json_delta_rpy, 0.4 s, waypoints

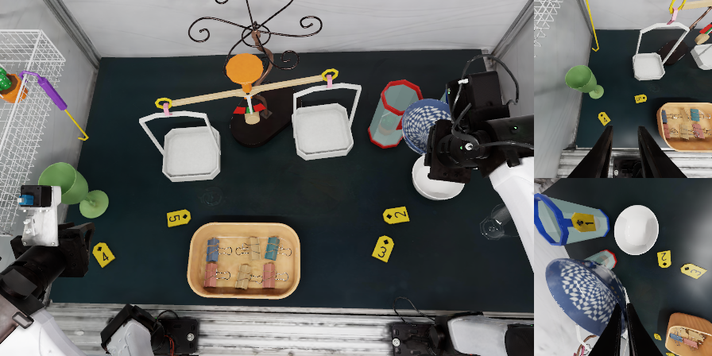R 330 -269 225, 38 -1 -93, -92 13 -38, 5. L 167 366 279, 71 -1 -71, -1 -100 0, 30. Camera 9 0 876, 39 7 -92, 2 -100 -7

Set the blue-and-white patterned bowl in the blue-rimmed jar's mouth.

{"right": {"position": {"x": 17.0, "y": -18.7, "z": 18.4}, "rotation": {"roll": -2.0, "pitch": -1.3, "yaw": -5.9}, "grip": 0.00}, "left": {"position": {"x": 0.0, "y": 0.0, "z": 0.2}, "rotation": {"roll": 0.0, "pitch": -0.1, "yaw": -0.1}}}
